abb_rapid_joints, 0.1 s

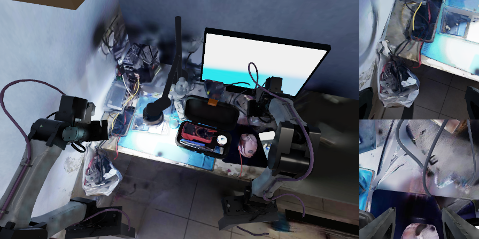R joints -16 95 66 -36 -7 -7, 377 -398 129, 44 0 -90, -13 -99 -6, 45. L joints -16 66 71 -68 -6 -15, 257 257 262, 48 -2 -88, 0 -100 2, 89. Camera -136 -35 937, 53 -3 -85, -8 -100 -2
T_ROB_R: MoveAbsJ [-16.2,94.8,65.6,-35.9,-7.2,-6.7], vmax, fine, tool0;
T_ROB_R: g_MoveTo 45.3;
T_ROB_L: MoveAbsJ [-15.7,65.7,71.3,-67.9,-6.4,-14.7], vmax, fine, tool0;
T_ROB_L: g_MoveTo 89.4;

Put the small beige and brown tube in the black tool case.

T_ROB_R: MoveAbsJ [-12.8,104.7,71.7,-24.2,3.8,19.6], vmax, fine, tool0;
T_ROB_R: g_MoveTo 44.3;
T_ROB_L: g_MoveTo 89.6;
